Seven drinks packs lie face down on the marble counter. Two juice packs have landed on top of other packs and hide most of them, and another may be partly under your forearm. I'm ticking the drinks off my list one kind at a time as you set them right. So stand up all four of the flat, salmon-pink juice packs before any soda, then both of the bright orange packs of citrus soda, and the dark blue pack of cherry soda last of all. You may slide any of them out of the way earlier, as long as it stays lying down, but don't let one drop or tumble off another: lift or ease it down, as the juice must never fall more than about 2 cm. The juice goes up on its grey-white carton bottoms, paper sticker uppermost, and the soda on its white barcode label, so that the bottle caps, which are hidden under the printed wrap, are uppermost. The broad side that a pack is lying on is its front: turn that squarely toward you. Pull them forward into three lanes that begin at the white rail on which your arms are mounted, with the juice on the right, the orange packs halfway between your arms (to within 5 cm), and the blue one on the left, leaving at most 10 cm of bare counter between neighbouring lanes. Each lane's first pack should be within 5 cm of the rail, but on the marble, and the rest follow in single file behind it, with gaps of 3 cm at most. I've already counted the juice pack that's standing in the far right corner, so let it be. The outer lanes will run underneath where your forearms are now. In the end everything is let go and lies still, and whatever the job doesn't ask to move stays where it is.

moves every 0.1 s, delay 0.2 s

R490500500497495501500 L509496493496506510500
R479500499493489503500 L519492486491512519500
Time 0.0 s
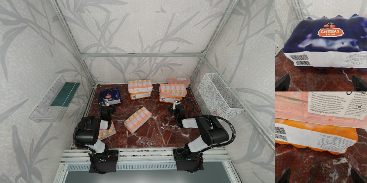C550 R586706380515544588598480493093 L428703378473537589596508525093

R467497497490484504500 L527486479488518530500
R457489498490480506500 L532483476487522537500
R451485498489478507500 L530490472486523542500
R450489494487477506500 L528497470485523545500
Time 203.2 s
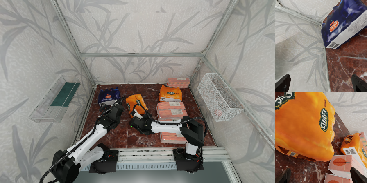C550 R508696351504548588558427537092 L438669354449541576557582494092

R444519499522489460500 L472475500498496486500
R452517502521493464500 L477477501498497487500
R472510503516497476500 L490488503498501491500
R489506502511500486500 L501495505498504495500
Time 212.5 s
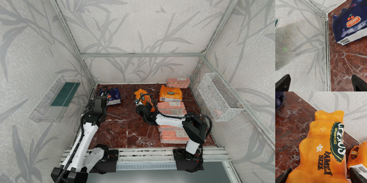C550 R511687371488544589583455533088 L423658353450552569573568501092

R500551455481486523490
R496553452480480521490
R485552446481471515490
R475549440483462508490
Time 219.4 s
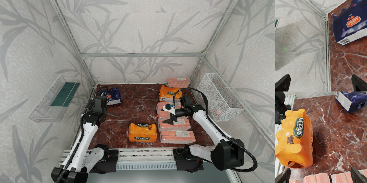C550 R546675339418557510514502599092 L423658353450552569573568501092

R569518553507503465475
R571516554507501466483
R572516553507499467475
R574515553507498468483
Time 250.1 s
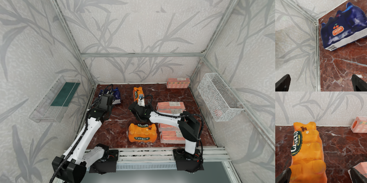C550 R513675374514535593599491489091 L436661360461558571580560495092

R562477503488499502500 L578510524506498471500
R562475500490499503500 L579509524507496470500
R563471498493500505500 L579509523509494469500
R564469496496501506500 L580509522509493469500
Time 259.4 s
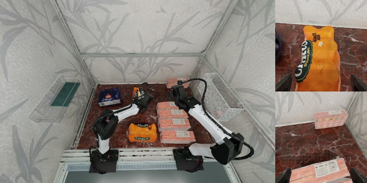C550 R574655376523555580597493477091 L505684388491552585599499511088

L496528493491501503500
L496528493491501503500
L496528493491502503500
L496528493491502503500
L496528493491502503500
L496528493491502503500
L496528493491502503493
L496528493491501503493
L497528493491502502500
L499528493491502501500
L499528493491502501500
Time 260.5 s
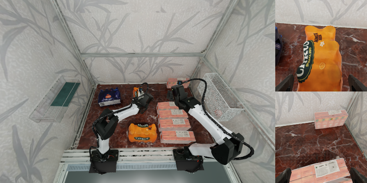C550 R574655376523555580597493477091 L504684388490552585599500512082

L499528493491502501500
L499528493491502501500
L499528493491502501500
L499528493491502501500
L499528493491502501500
L499528493491502501500
L499528493491502501500
L499528493491502501500
L499528493491502501500
L499528493491502501500
L499528493491502501500
L498509493491502501511
L498491493491502501511
L497492493491502502507
L496493495494501502500
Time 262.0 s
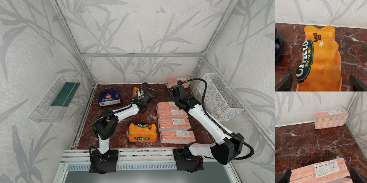C550 R574655376523555580597493477091 L505684388491553584599500511088

L497489499
L499484503502499498500
L500481506504498497500
L500480507505498497500
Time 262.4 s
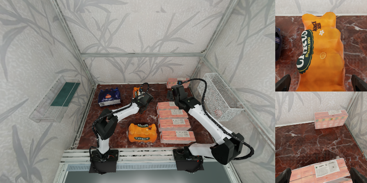C550 R574655376523555580597493477091 L504687384491562578600505508092

L500480507505498497500
L499485505504498497500
L499488503503498498500
L499491502503499499500
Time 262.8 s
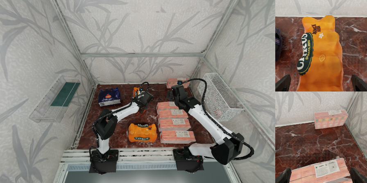C550 R574655376523555580597493477091 L504685385491561579600503508092

L499491501
L498493501
L499493501
L499495500
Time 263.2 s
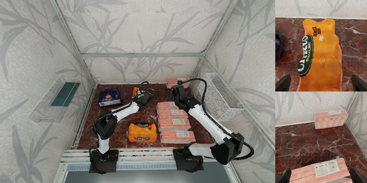C550 R574655376523555580597493477091 L504684386491560579600502509092

L500497500
hold
hold
L500502499
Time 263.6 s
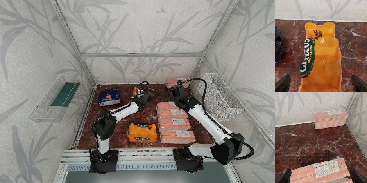C550 R574655376523555580597493477091 L504682386491559580600501510092

L500503499
L500503499
L500503499
L500503499
L500503499
L500503499
L500503499
L500503499
L499503499
L500503499
L500502499
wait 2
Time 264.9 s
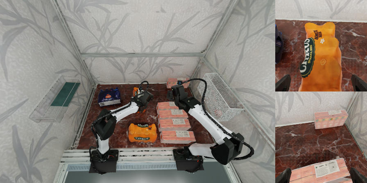C550 R574655376523555580597493477091 L504682386491559580600502510092

L500506500
L499511500
L499515500
L500515501
L501510502
L502510503
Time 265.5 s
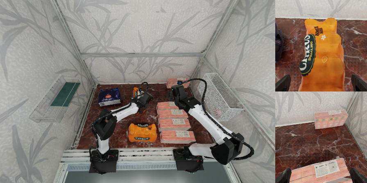C550 R574655376523555580597493477091 L503685385491559580600502509092

L502511503
L502513502
L501515502
L501516502
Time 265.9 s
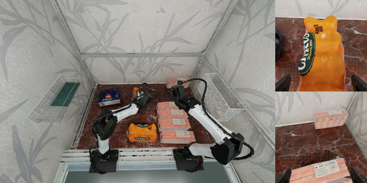C550 R574655376523555580597493477091 L503686385492558581600501509092

L501516502
L501514502
L502513502
L501513502
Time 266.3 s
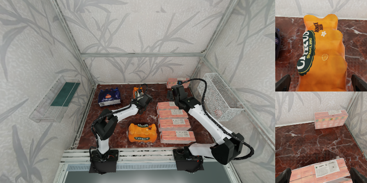C550 R574655376523555580597493477091 L503688385492558581600500509092

L501513502
L501513502
L501513501
L500512501
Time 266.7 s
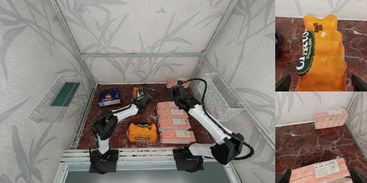C550 R574655376523555580597493477091 L503688386492558581600500509092

L500507501
L501505501
L501505500
L501505500
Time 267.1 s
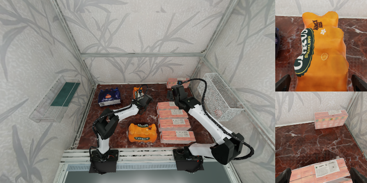C550 R574655376523555580597493477091 L503690386491558581600501510092

L501504500
L501504500
L501504500498500500495
L501504500498500500495
L501504500
L501504500498500500506
L501503499
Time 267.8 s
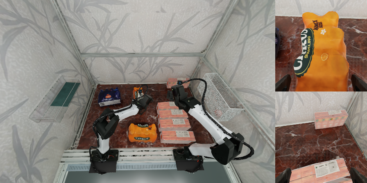C550 R574655376523555580597493477091 L503690386491558581599502510091

L501503499498500500490
L501504500
L501503500
L501503499498501500504
L501503499
L501503499498500500490
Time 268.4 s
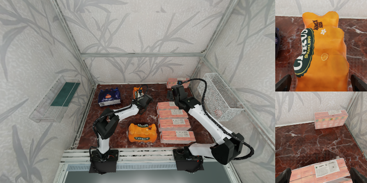C550 R574655376523555580597493477091 L503690386491558581599502510090

L501503499
L501503500
L501503500
L501503499
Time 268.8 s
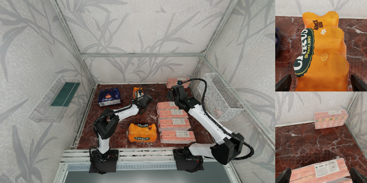C550 R574655376523555580597493477091 L503690386491558581599502510089

L501503499
L501503499
L501503499
L501503499
L501503499
L501503499
L501503500
L501503499
L501503499
L501503499
L497508487496511502490
L493514474493521503490
L491518463491531503490
L491521456487536504490
L496521454487539503490
L500522453487540503490
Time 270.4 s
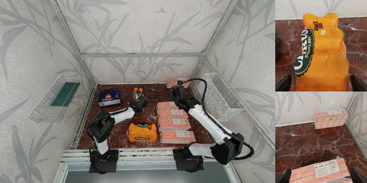C550 R574655376523555580597493477091 L500690383503556583600502496089

L505522451488542503490
L508521449488544502490
L510521446488545501490
L510520444488546501490
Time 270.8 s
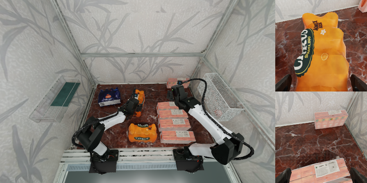C550 R574655376523555580597493477091 L496690376525557578595501469089

L512519441488546500490
L513517439488546500490
L513516436488546499490
L513515434488546498490
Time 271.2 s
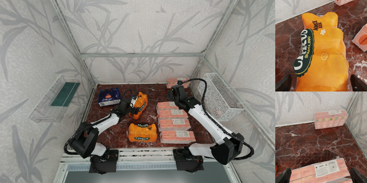C550 R574655376523555580597493477091 L495690370548557567581501441089

L513513432488546497490
L512511430488546497490
L513509429488546496490
L513507428488545496490
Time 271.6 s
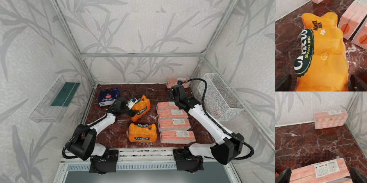C550 R574655376523555580597493477091 L495690364566556550560500420088

L513506428488544496490
L513505428488544496490
L513504428488543496490
L512502428488542496490
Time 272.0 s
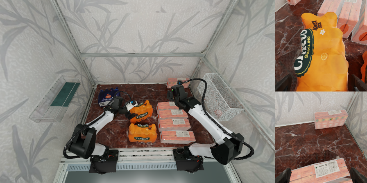C550 R574655376523555580597493477091 L496690357577557529535501406088

L509502435488534496490
L506502441488526496490
L503502449488518497490
L502502455487514497490
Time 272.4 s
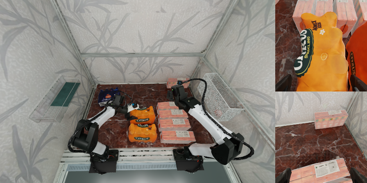C550 R574655376523555580597493477091 L499689350582557507507501400088

L501503464489510499490
L500503472491507500490
L497503483494503502490
L495504492497500504490
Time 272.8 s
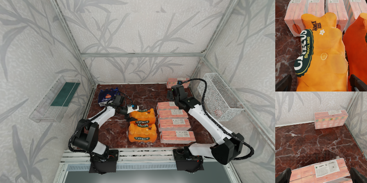C550 R574655376523555580597493477091 L499689347583556502501501400088

L495504491497501503490
L495504490496501503490
L496504489496501503490
L496504489496501503490
L496504489496501503490
L496504489496501503490
L496504489496501503490
L497504490497501503490
L495504485495507502490
L493505480493513501490
L493505480493513500490
L494505480493510500490
L496505481493506500490
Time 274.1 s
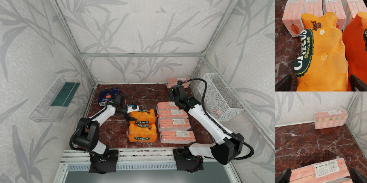C550 R574655376523555580597493477091 L499689347582557498496501400088

L497505482493504501490
L497505483493503501490
L497504487494502501490
L498503490495502501490
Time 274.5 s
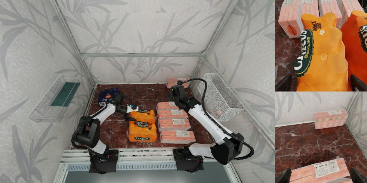C550 R574655376523555580597493477091 L498689346583556495493501400088

L498503490496502501490
L498502493497501501490
L498501496498501500490
L499500499499500500490
L499500500
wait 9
